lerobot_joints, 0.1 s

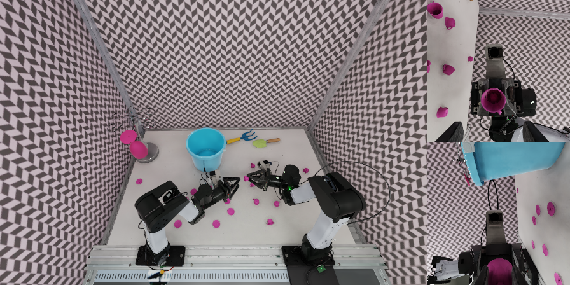R joints 12 103 26 70 -65 90, 300 -86 142, 22 97 -5, -12 -3 -99, 22. L joints -46 103 24 76 11 -92, 269 -27 146, 53 -85 -5, 8 -1 100, 53. Camera -102 65 887, 64 2 -77, 0 -100 -2
{"right_j1.pos": 11.6, "right_j2.pos": 103.3, "right_j3.pos": 26.4, "right_j4.pos": 70.3, "right_j5.pos": -65.3, "right_j6.pos": 89.6, "right_grip.pos": 23, "left_j1.pos": -46.4, "left_j2.pos": 103.3, "left_j3.pos": 24.4, "left_j4.pos": 76.2, "left_j5.pos": 11.1, "left_j6.pos": -92.1, "left_grip.pos": 57}

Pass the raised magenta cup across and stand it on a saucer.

{"right_j1.pos": 11.7, "right_j2.pos": 103.3, "right_j3.pos": 25.2, "right_j4.pos": 74.1, "right_j5.pos": -65.7, "right_j6.pos": 90.0, "right_grip.pos": 17, "left_j1.pos": -46.8, "left_j2.pos": 103.8, "left_j3.pos": 25.1, "left_j4.pos": 76.5, "left_j5.pos": 11.1, "left_j6.pos": -92.3, "left_grip.pos": 57}
